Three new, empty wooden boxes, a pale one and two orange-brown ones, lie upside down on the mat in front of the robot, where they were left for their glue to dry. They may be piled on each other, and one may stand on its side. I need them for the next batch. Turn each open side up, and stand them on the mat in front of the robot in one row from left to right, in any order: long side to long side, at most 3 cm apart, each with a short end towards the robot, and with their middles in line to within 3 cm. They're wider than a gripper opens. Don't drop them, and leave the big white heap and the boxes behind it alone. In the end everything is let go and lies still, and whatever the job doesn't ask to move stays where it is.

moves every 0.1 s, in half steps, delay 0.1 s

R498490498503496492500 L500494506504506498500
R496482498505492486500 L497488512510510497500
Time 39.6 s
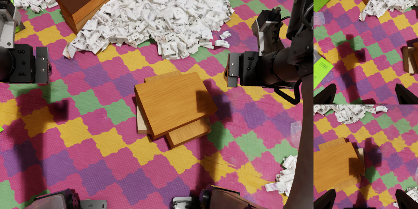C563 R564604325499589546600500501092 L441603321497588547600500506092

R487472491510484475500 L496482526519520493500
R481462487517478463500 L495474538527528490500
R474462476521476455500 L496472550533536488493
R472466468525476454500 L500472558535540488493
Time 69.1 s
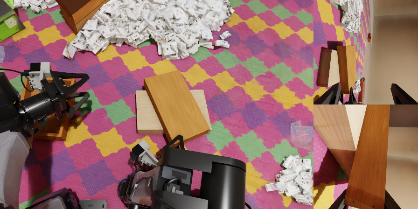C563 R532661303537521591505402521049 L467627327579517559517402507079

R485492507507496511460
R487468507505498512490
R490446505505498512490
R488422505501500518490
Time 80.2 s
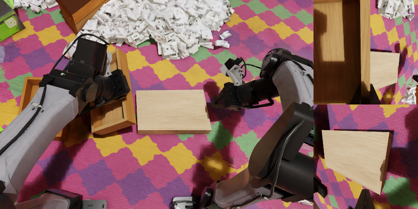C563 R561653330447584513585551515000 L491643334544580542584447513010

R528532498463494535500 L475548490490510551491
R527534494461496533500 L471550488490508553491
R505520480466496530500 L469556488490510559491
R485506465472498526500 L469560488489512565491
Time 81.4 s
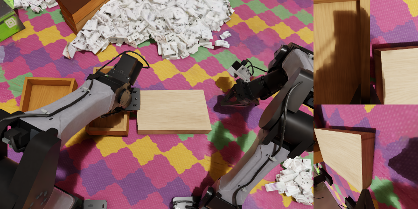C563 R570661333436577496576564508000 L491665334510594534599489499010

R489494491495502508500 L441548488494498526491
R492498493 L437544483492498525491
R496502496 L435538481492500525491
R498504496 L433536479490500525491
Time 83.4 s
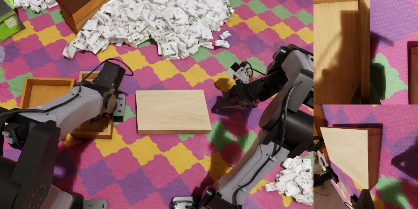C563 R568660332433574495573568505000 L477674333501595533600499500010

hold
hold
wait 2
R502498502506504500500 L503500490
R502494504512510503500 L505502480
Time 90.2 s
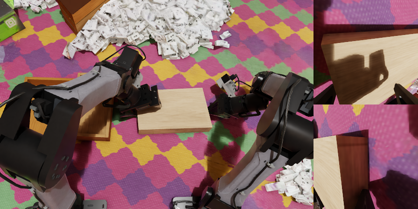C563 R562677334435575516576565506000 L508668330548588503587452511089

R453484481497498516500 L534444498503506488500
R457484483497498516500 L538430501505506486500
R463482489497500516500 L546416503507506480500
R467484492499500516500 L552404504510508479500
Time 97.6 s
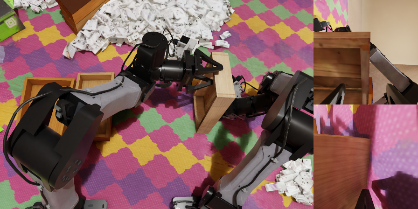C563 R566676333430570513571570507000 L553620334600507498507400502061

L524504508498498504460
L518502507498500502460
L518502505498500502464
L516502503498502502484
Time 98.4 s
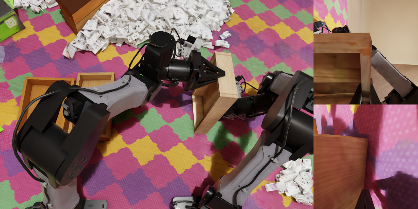C563 R566676333430570513571570507000 L557620335600508498508400502010

R536464499 L505482490509510511491
R552446496 L505474482515516515491
R555438484 L502466474521522516491
R548436473494496506500 L500458466525526516491
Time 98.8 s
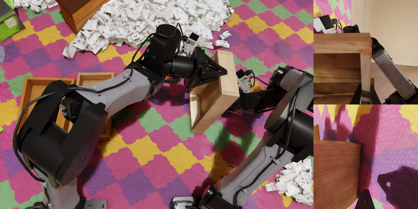C563 R574670337433572519574567508000 L558620336599515496515401502010

R544438471493494508500 L497452458529530514491
R544440469493492508500 L496448450533534512491
R544444473495492508500 L494450445533536510491
R522464472493492510500 L490458439535542513491
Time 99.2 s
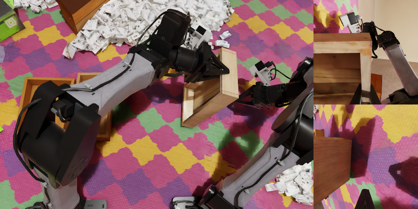C563 R586659338435573522576565509000 L558616334595529490528405490010

R498482470491492509500 L487468437535546517491
R484498471489492511500 L483486435535548519491
R484502475489494509500 L477502432533548520491
R487504479491494507500 L469518430530548522491
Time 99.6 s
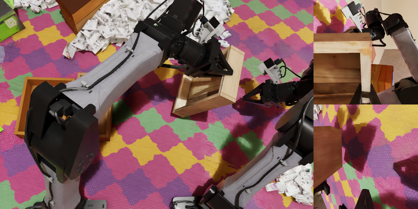C563 R588656337434572521575566510000 L557613330589541481535411472010

R489504481491494507500 L467524433530546524491
R491504485494496506500 L460526437532546524491
R495502490496498504500 L458526439532546522491
R498498496 L456528443532546522491
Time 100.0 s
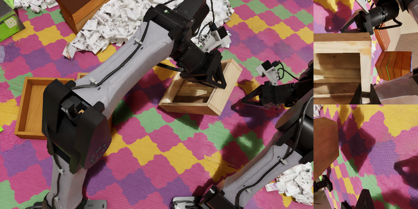C563 R587657335431571517573568509000 L553618323576558472542422453010

L454532447531544520491
L453538451531544520491
L451542452531544520491
L447548454530544522491
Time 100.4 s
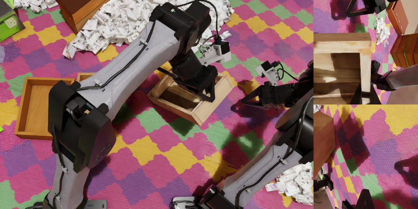C563 R586657334431570516572569509000 L547625318561573469542437435010

L443554454530542524491
L437550455530542522491
L435540459535542521491
L434528465539542517491
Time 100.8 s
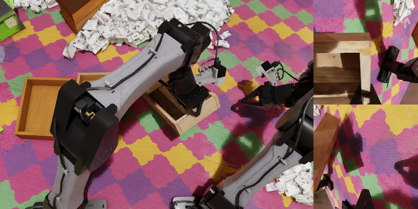C563 R586657334431570516572569509000 L538641312538586467538453420010

L438524471541542515491
L441530480541542513491
L443538486541542515491
L460520495533532508491
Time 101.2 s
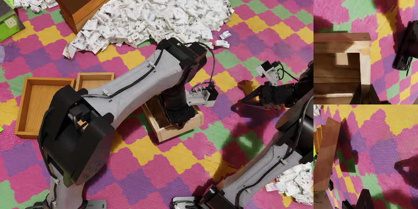C563 R586657334431570516572569509000 L530649308523594473528467410010

L462522499533530508491
L458526501535532509491
L464516499530528506491
L460522499529530510491
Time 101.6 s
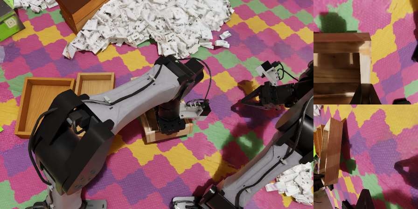C563 R586657334431570516572569509000 L523658306510598482518480404010

L458530505533532510491
L464522503529526508491
L452520505524522506491
L449516510522516502491
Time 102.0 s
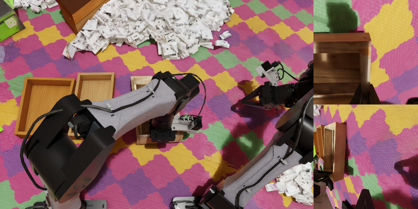C563 R586657334431570516572569509000 L517666305500599490506490401010

L439518508520514501491
L445520506514510501491
L452520505508504501491
L462514503
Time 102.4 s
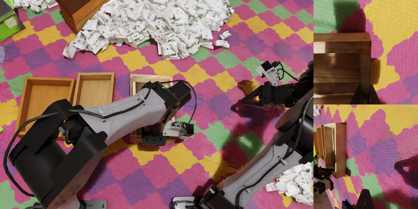C563 R586657334431570516572569509000 L512671306500600498498498400010

L458508497
L455504491
L449504488
L451504488
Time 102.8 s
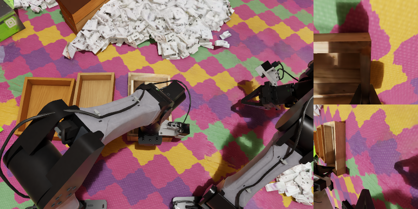C563 R586657334431570516572569509000 L510672307501600500499500400010

L451506486
L451508486
L451510484
L451512484498500506491
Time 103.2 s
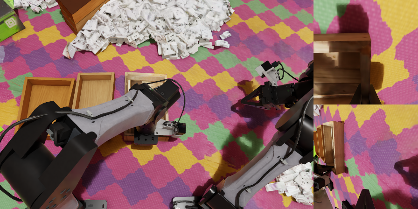C563 R586657334431570516572569509000 L507672307502600500499500400010

L455512485498500506491
L459512485497500508491
L461512485495500508491
L461512485495500508491
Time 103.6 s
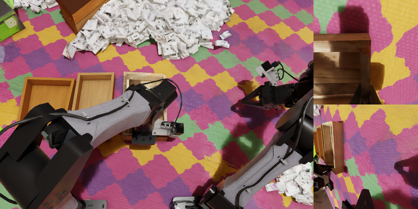C563 R586657334431570516572569509000 L506672307503600501499501400010

L461512485495500508491
L461512485495500508491
L461512485495500508491
L461512485495500508491
L453506481495500508491
L443500478495500508491
L442504476495498508491
L444506474495498508491
L450510472497500508491
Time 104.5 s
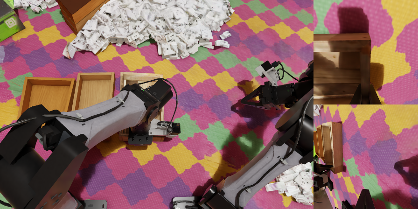C563 R586657334431571516572569509000 L504672307503600501500501400010

L452512474497500508491
L456512475495500510491
L458512477495500510491
L459510479493498510491
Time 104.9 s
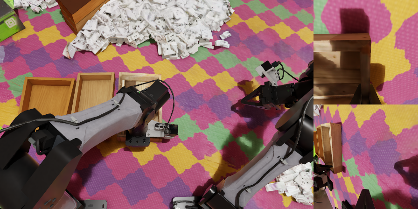C563 R586657334431571516572569509000 L502672306504600502499502400010

L459510479493498510491
L459512479493498510491
L460512477493498510491
L463510479493500510491
L465510479495500510491
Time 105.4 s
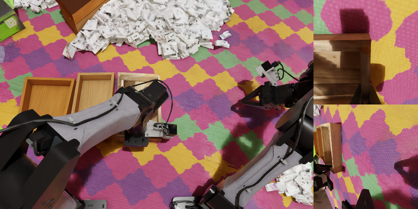C563 R586657334431571516572569509000 L501672306504600502499502400010

L469510480493500510491
L471510480493500512491
L471510482493500512491
L471510480493498512491
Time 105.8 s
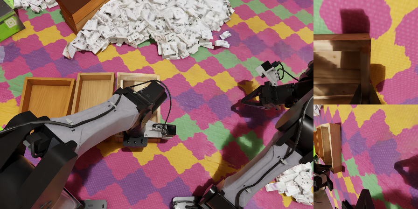C563 R586657334431571517572569509000 L501672306504600502499502400010

L483506489496500506536
L492502495498500502536
L498486496498500500525
L512466499
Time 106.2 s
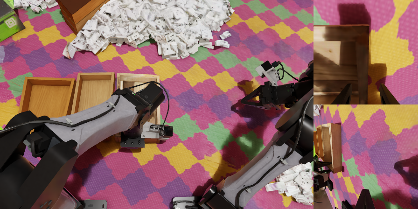C563 R586657334431571517572569509000 L498673306500600502500502400044

L514440499498502494500
L520414503501502492500
L518384501503502490515
L509370491503502490515
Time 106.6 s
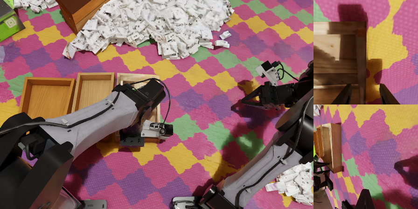C563 R586657334431571517572569509000 L498667306499600501500501400047

L492372469499502492527
L479380452496502494519
L472396446494502496524
L472408444494502496515
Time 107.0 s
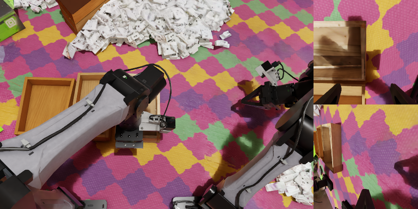C563 R586657334431571517572569509000 L496650303501600503500503400080

L485434461496502496508
L496456476496502496500
L507472486498502494500
L513476493501502492500
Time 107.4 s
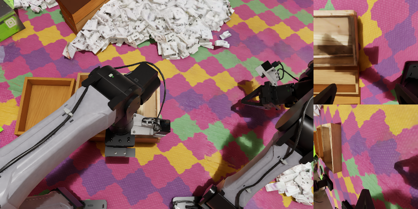C563 R586657334431571517572569509000 L492643298499600501500501400091

L514476497501502490500
L516476499503502490500
L514478499503502490500
L512484497503502492500
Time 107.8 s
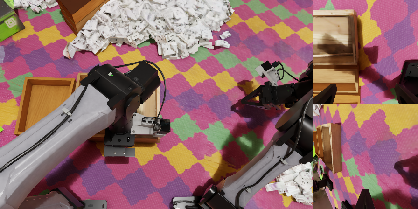C563 R586657334431571517572569509000 L492642298500600502500502400091

L508492495498502494500
L508498495
L506500498
L506500498
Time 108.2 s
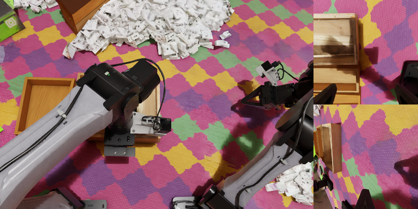C563 R586657334431571517572569509000 L492640298502600502500502400091

hold
hold
hold
hold
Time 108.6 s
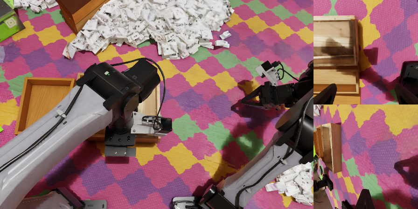C563 R586657334431571517572568509000 L493640298503600502500502400091

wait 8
R498500500500500500540
R500500500500500500540
R500500500500500500540
R500500500500500500540
R498500500500500500540
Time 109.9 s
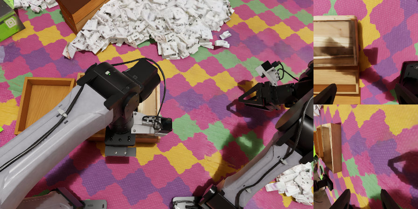C563 R586657334431571517572569509057 L493640298503600502500502400091

R498500500500500500526
R498500500500500500510
hold
hold
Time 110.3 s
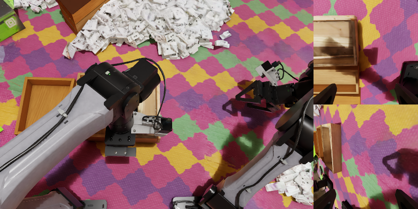C563 R586657334431571517572568509092 L493640298503600502500502400091

hold
hold
hold
hold
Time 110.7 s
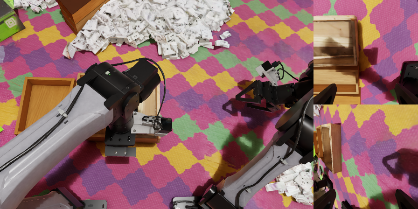C563 R586657335431571517572568509092 L493640298503600502500502400091

hold
hold
hold
hold
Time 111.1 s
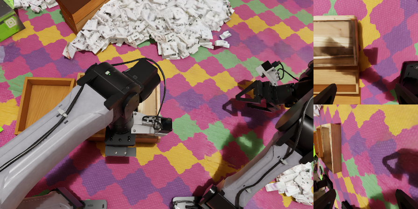C563 R586657335431571517572568509092 L493640298503600502500502400091

hold
hold
hold
hold
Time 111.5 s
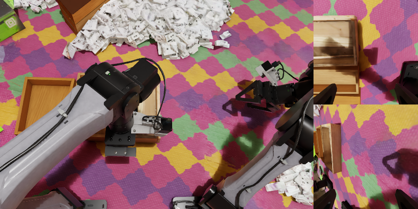C563 R586657334431571517572568509092 L493640298503600502500502400091

done
